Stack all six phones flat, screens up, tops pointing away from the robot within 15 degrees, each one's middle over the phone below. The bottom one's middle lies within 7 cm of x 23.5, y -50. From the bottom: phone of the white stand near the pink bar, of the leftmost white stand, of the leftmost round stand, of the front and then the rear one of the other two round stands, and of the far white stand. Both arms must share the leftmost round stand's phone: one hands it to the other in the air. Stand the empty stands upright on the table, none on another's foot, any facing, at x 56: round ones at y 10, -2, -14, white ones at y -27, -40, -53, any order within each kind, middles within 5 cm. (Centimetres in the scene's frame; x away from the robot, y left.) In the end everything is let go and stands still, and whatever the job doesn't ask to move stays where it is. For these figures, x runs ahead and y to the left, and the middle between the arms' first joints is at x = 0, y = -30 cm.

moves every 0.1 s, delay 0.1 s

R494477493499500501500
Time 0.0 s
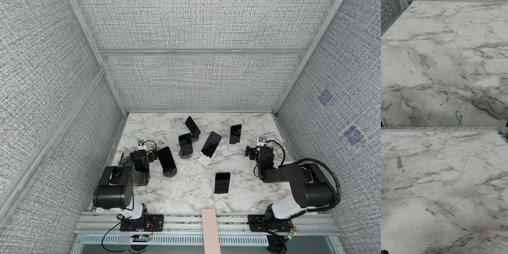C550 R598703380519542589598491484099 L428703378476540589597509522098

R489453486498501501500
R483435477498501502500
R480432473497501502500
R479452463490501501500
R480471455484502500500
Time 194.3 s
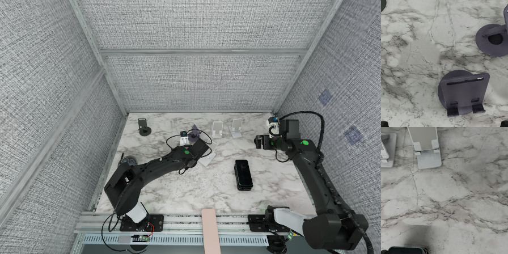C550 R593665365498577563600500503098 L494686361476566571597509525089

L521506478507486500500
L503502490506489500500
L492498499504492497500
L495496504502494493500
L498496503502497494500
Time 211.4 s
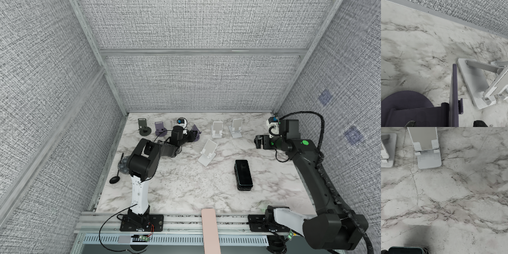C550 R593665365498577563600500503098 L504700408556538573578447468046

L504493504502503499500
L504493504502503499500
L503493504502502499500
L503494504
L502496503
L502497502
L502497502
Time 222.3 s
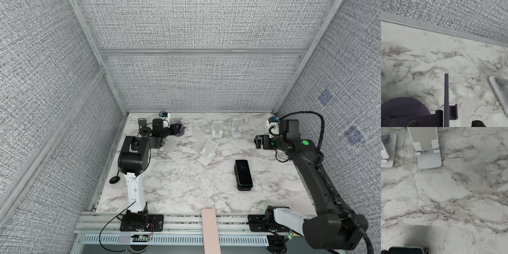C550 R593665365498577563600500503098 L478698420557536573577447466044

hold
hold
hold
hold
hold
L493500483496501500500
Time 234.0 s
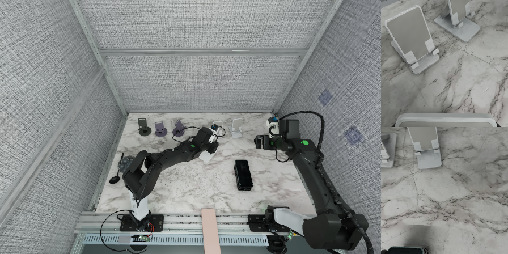C550 R593665365498577563600500503098 L531686379552560561576501435065

L498495497
L498494498
L498494498
L488492522500492500490
L477490546500483500490
L472489565500478499490
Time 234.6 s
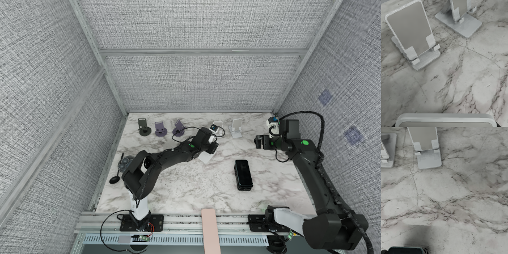C550 R593665365498577563600500503098 L528685383549561563578501438065

L472493575501476500490
L472503570499476501490
L474508565498477502490
L473507564498477502490
L472504565499477501490
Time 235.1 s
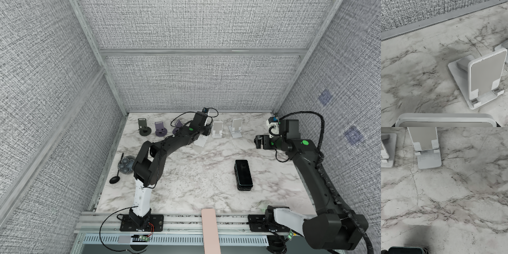C550 R593665365498577563600500503098 L518682415528558576593501464065

L472509561499478501490
L472517555499479502490
L480532536499484502490
L487544519499489501490
L497540505499495501490
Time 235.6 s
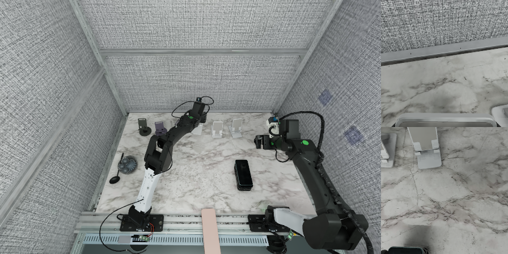C550 R593665365498577563600500503098 L511688431514559580598502482065

L506531502500499500490
L507518503
L506511504
L505510503
L506510502500501500490
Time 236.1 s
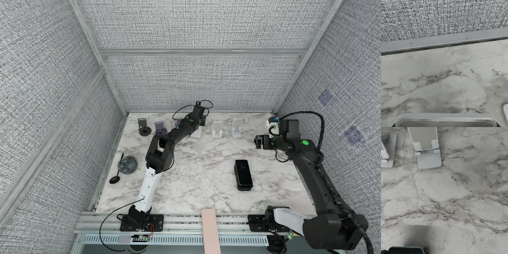C550 R593665365498577563600500503098 L511691432514559580598502482065

L506511501
L505511501
L506511501
L505511501
L505511501
L505511501
L506511500
L505511501
L504510501
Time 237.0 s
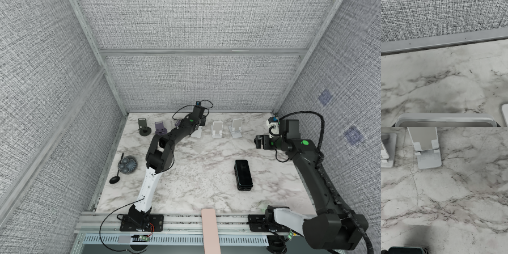C550 R593665365498577563600500503098 L511692432514559579598501482065

L503509502
L503508501
L503508501
L503508501
L503508501
L503508501
L502508501
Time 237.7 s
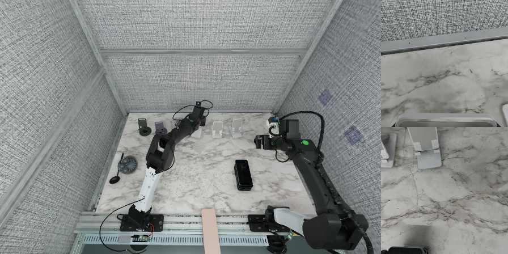C550 R593665365498577563600500503098 L511693432514559580598501482065

L502507501
L502506501
L501505501
L501503501
L501502501
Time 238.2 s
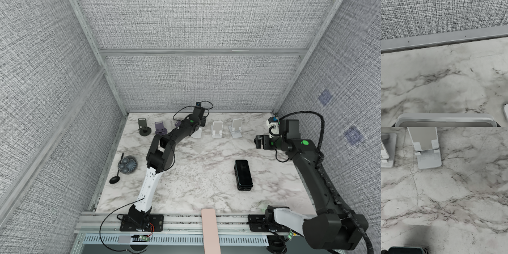C550 R593665365498577563600500503098 L511694432514559579598501482065

L501502501
L501502501
L501502501
L501502501
L501502501
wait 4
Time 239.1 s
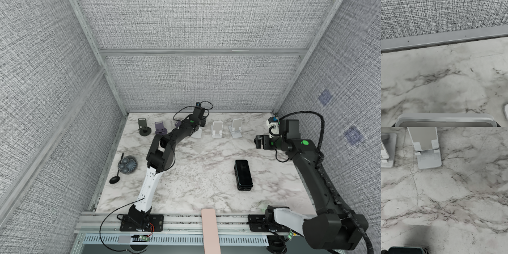C550 R593665365498577563600500503098 L511694432514559579598501482065

L500500500500499500534
L500499500500499500534
L500500500500499500530
hold
hold
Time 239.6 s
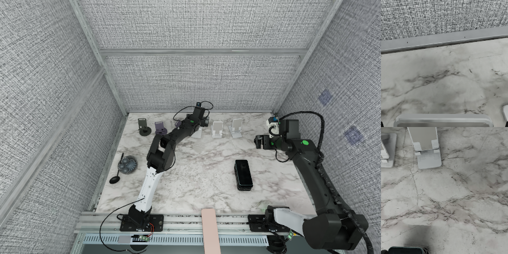C550 R593665365498577563600500503098 L512694432514558580598501481098

L498501499
L498501499
L498501499
L498501499
L494497485496498502500
L489493470493497504500
L479484460493497504500
L470467455494497502500
L461448459500498498500
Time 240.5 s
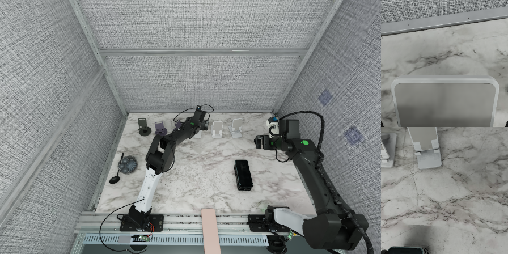C550 R593665365498577563600500503098 L509697423511565575598505481098

L456442463504500496500
L445457458500499498500
L439473454495499500500
L441481452494500500500
L443483450493501500500
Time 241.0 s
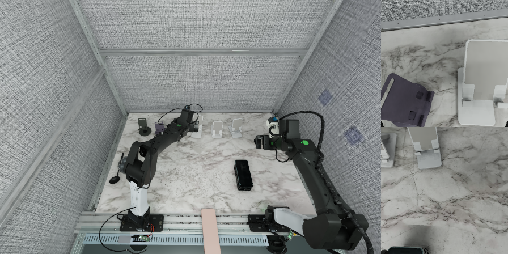C550 R593665365498577563600500503098 L489682408509564576599503485098

L445482450494501500500
L446481450494501500500
L447483448494501500500
L448486447493501499500
L449489446492502499500
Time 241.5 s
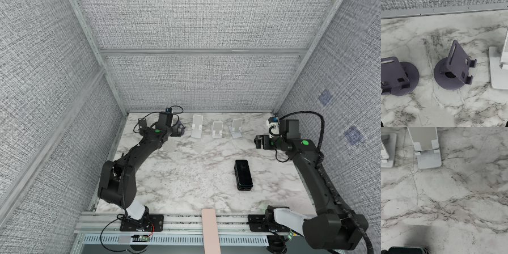C550 R593665365498577563600500503098 L466672393507566575599502489098

L450491446491502499500
L452492445491503499500
L454494444490503499500
L455489446492504498500
L457482448494504498500
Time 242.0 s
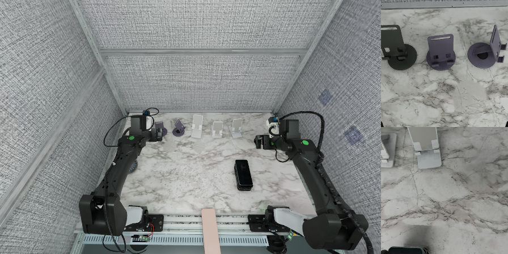C550 R593665365498577563600500503098 L439662376503568574600501495098

L477489460495506498500
L497493474496507498500
L508497489498507499500
L505498497500504500500
L503497498
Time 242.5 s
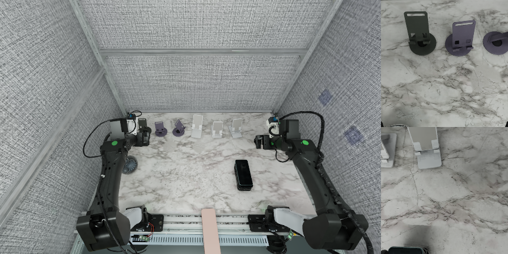C550 R593665365498577563600500503098 L433660371503569572600501494098

L503497498
L503497498
L503497498
L503497498
L503497498
L503497498
L503497498
L503498498
L503498498
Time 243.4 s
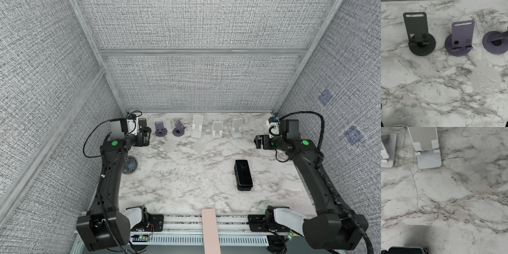C550 R593665365498577563600500503098 L434660371504569572600501493098

L502498498
L501498498
L501498498
L501498498
L501498498
L501498498
L501498498
L501498498
L501498498
L500498498
hold
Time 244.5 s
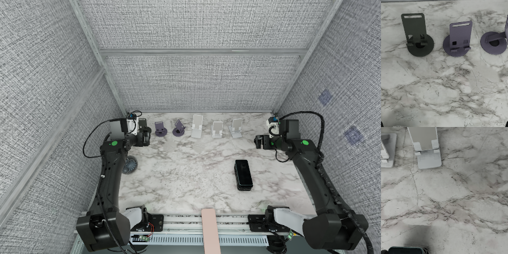C550 R593665365498577563600500503098 L434659371505568573600501492098

hold
hold
L501501498
hold
hold
hold
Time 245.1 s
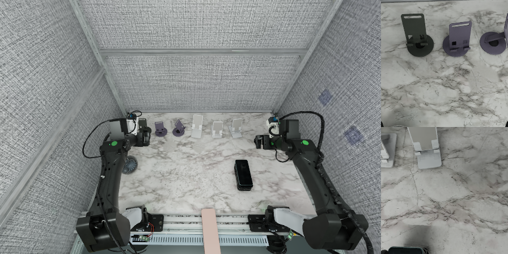C550 R593665365498577563600500503098 L434659371505568573600501492098

hold
hold
hold
hold
hold
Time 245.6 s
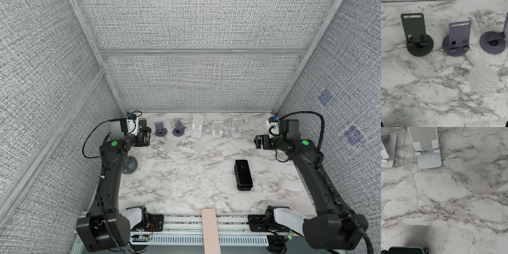C550 R593665365498577563600500503098 L434659370505568573600501492098

hold
hold
hold
hold
hold
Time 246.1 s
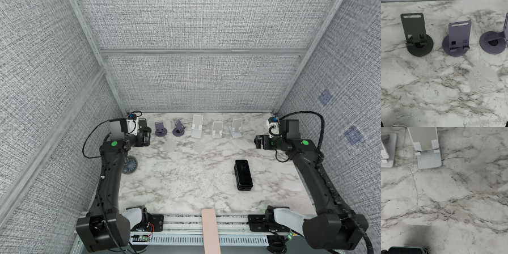C550 R593665365498577563600500503098 L434659370505568573600501492098

done
